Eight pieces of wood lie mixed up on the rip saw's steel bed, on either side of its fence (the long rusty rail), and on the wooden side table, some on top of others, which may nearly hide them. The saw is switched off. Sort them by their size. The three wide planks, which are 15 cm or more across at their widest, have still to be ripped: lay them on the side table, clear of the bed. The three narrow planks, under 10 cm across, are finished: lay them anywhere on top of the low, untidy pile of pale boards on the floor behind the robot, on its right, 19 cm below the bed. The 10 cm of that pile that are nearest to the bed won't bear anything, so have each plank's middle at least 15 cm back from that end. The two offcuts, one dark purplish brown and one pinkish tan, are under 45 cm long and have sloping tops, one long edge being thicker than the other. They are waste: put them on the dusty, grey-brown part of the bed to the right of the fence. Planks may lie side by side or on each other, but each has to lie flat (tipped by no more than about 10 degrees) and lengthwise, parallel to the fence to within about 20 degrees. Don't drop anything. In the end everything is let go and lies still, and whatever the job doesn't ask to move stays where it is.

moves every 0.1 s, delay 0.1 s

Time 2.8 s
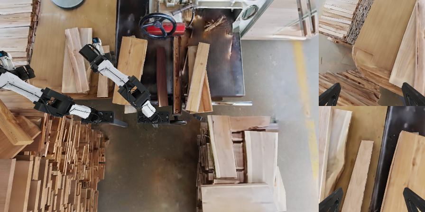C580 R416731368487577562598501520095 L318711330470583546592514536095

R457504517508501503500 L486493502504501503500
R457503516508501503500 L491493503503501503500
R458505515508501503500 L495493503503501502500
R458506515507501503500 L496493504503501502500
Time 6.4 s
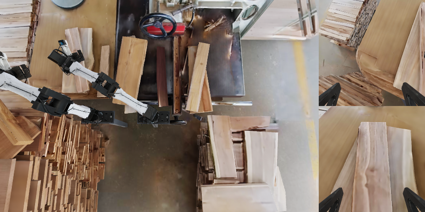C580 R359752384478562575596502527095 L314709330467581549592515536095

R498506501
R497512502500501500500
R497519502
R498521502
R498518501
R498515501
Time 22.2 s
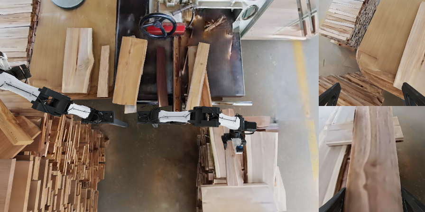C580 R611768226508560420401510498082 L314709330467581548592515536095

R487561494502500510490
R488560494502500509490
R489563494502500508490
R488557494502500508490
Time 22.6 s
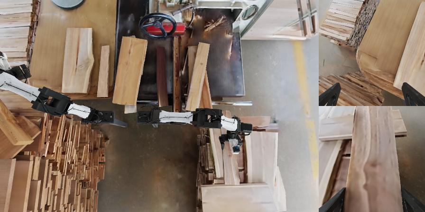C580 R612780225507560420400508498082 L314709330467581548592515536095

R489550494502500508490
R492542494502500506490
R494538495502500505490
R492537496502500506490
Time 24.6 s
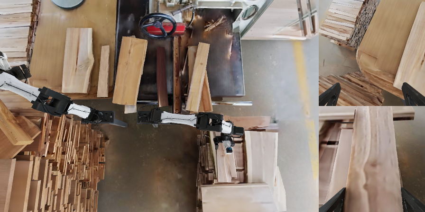C580 R610804222503562421400502498082 L314709330467581548592515536095

R500498501
R500497501
R501497501
R501497501
R501506503
R502513505501500500490
R502517505
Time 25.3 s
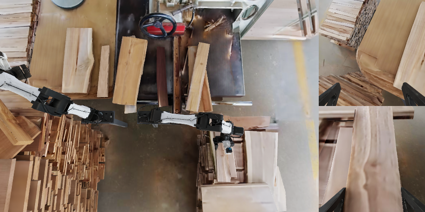C580 R609804222502562422400501498082 L314709330467581548592515536095

R501522505
R499523506502501501490
R499521506
R500517506
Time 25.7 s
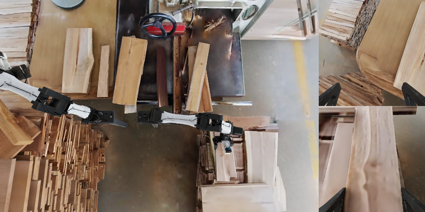C580 R609809222501563422400500499082 L314709330467581548592515536095

R501512506
R501512505
R501513504
R500515504
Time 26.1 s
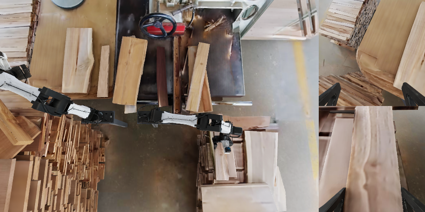C580 R610811223501564423400500499082 L314709330467581548592515536095

R499514504
R499512504
R498511504
R498511504
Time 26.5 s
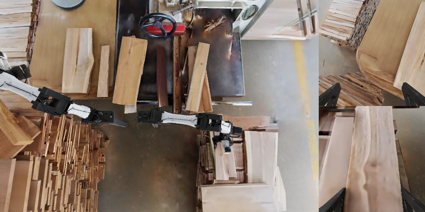C580 R610812223501564423400500499082 L314709330467581548592515536095

R498511504
R498511504
R498510503
R497509503
R497507503
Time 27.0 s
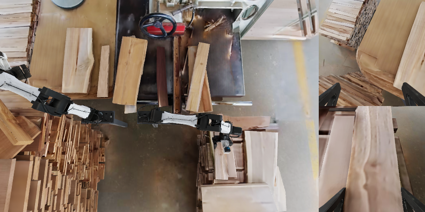C580 R610813223501564423400502500082 L314709330467581548592515536095

R498505503
R498505503
R498505502
R498505502
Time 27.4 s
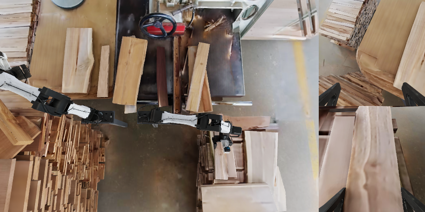C580 R610813223501563422400502500082 L314709330467581548592515536095

R498505502
R498505502
R498505502
R498505502
R498505502
R498505502
R498504502
R498504502
R498504502
R498504502
R498504502
R498504502
R498504502502499501514
R498504502502499501513
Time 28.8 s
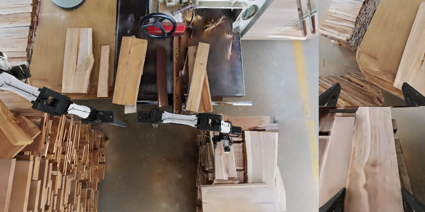C580 R610813223501562422400502500082 L314709330467581548592515536095

R498504502502499501512
R498498498
R498495495
R499495495
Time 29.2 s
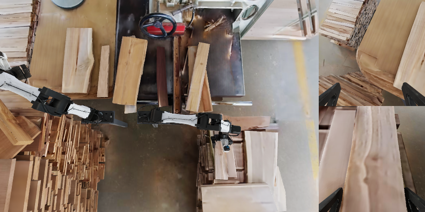C580 R610815225503564423400501498094 L314709330467581548592515536095

R499495495
R499496497
R500496497
R500496498
R500496498
R500496498
R500496498
R500496498
R500496498
R500496498
R500496498
R501496499
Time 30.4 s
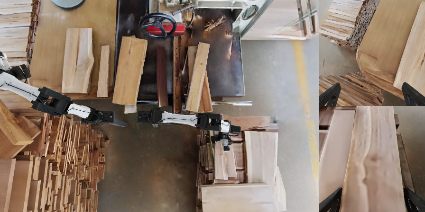C580 R610815225502564423400501498094 L314709330467581548592515536095

R501496499
R502496499
R502496500
R502497500
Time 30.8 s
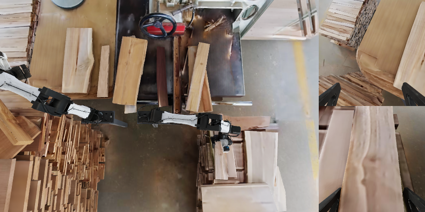C580 R610815225502564423400501498094 L314709330467581548592515536095

R503497500
R503497500
R503497500
R503497500
R503497500
R503497500
R503497500
R503497500
R503497500
R503489500
R504481500
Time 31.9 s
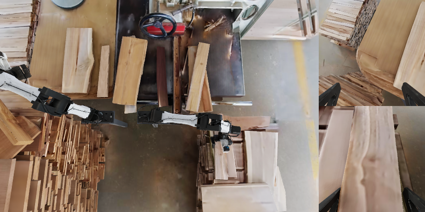C580 R609815225501564424400500498094 L314709330467581548592515536095

R505469501
R505460503500498498500
R502457507502495499500
R499458510504493500500
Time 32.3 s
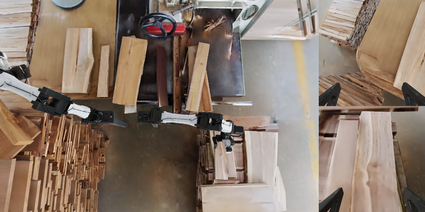C580 R611806225502564423400501498094 L314709330467581548592515536095

R498462516506489501500
R499466521508486501500
R497470527509482501500
R498472531509479501500
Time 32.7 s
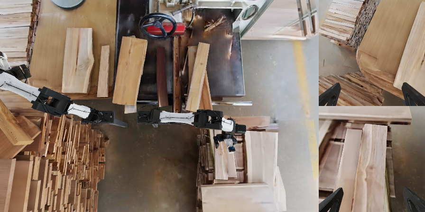C580 R607790228508568427401499488094 L314709330467581548592515536095

R498474533509477501500
R499474534509476500500
R498475535509476500500
R497474536509475501500
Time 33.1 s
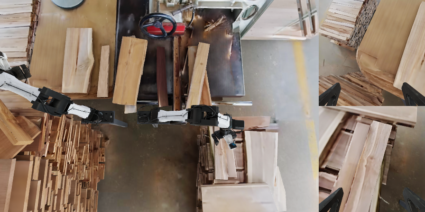C580 R604781236518573434404497470094 L314709330467581548592515536095

R497474536508475501500
R496475536508475502500
R494476537508474503500
R493478538508474504500
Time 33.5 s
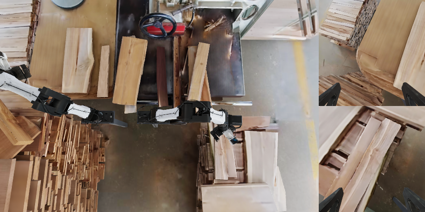C580 R601770245530578445413498450094 L314709330467581548592515536095

R489482541508473505500
R487484543508472506500
R485488545508471507500
R484490546508471508500
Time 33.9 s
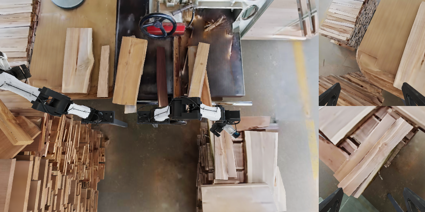C580 R598761255539582458427499431094 L314709330467581548592515536095

R484491546507471508500
R482492547507470509500
R481492547506470509500
R480491547506470509500
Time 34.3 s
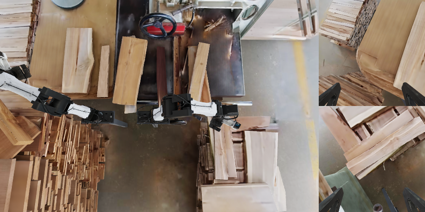C580 R594753268543587475451499413094 L314709330467581548592515536095

R479491547506471510500
R479491546505471510500
R481492546505471510500
R485490545504471508500
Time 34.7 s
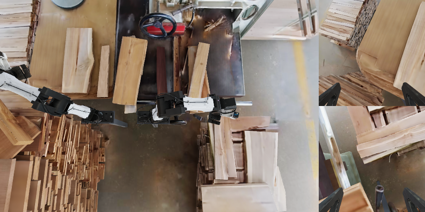C580 R588750279539591487472498404094 L314709330467581548592515536095

R488492544504470507500
R488495543504471507500
R488498543504471507500
R489499543503471507500
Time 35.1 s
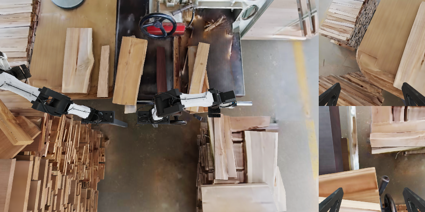C580 R584748290533594497499497400094 L314709330467581548592515536095

R489500543503471507500
R489502542502471508500
R488506542501471509500
R486510541500471510500
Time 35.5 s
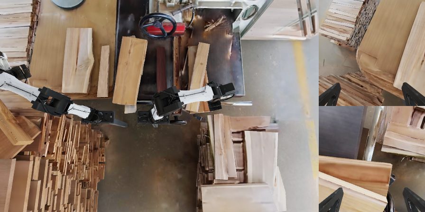C580 R580745302528596504526497403094 L314709330467581548592515536095

R485512541500471510500
R484512540500471510500
R485510541499471510500
R485510541499472510500
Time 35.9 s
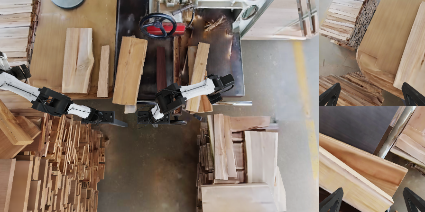C580 R576746313519598507551497414094 L314709330467581548592515536095

R485510541498472509500
R483512539497472509500
R483513539497472509500
R483514539497472509500
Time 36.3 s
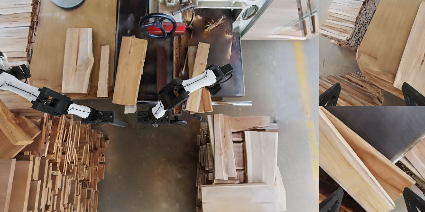C580 R573745325512599507572496431094 L314709330467581548592515536095

R485517539496472508500
R485518537496474508500
R488518528497480507500
R490518523498483506500
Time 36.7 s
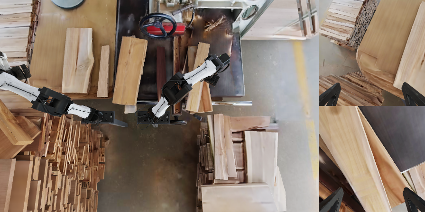C580 R569747337506600505588497452094 L314709330467581548592515536095

R492517520498485505500
R494516521498486505500
R494516521498487504500
R494516516499490504500
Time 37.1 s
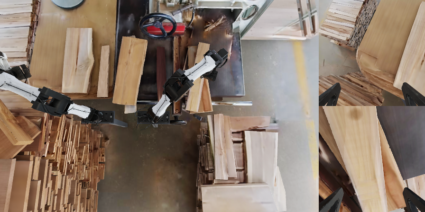C580 R568748342504600503594498465094 L314709330467581548592515536095

R494516512499492504500
R495515512499493504500
R495516514499492504500
R495516516499492504500
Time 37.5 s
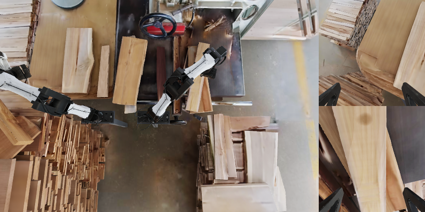C580 R567749345503600502596497472094 L314709330467581548592515536095

R495517515499492505500
R496516511499494505500
R496515508499496504500
R496514506499497504500
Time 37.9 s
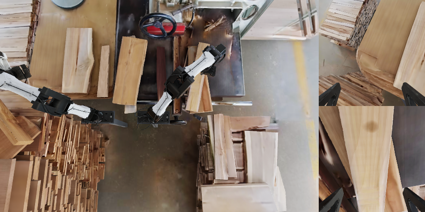C580 R566750347503600501597498477094 L314709330467581548592515536095

R496514506500498504500
R496514507500498504500
R496514507500498504500
R496512507500498504500
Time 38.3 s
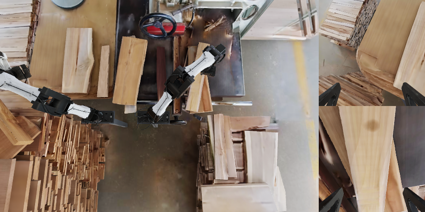C580 R566751347502600500597498478094 L314709330467581548592515536095

R497508506501499503500
R499502505
R500499503
R501499502
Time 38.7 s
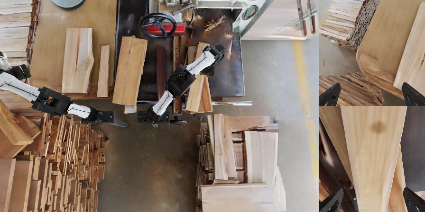C580 R565753348499600500598501479094 L314709330467581548592515536095

R501499501
hold
hold
hold
